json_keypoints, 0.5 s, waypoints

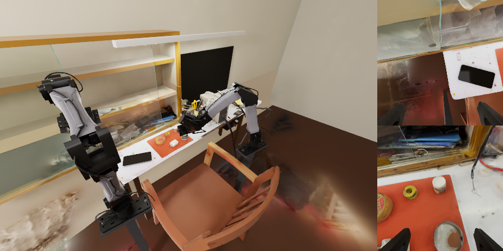R 306 -57 82, 79 4 -61, 1 -100 -6, 81. L 273 444 307, 48 0 -88, 0 -100 0, 90. Camera -402 326 689, 70 -42 -58, -51 -86 0
{"right": {"points": [211.1, -61.9, 155.3, 305.5, -6.3, 85.1, 306.2, -106.8, 78.6]}, "left": {"points": [216.2, 443.6, 412.2, 273.4, 389.1, 306.5, 273.2, 498.8, 306.8]}}

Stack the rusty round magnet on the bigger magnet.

{"right": {"points": [194.6, -98.5, 231.2, 256.5, -27.1, 141.6, 286.1, -124.0, 142.1]}, "left": {"points": [215.5, 443.3, 411.9, 273.2, 388.3, 306.6, 272.5, 498.7, 306.4]}}
